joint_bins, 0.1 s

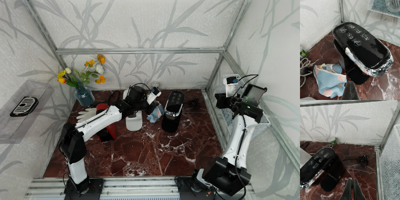R joints -34 77 86 -47 -41 -21, 352 -413 364, 85 20 -48, 18 -98 -9, 0. L joints -42 108 95 -19 13 8, 379 -101 261, 44 -73 -52, -86 -52 1, 0. Camera -120 -58 903, 64 0 -77, -1 -100 -1

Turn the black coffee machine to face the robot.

130 129 124 131 127 126 0 128 130 126 132 128 128 0
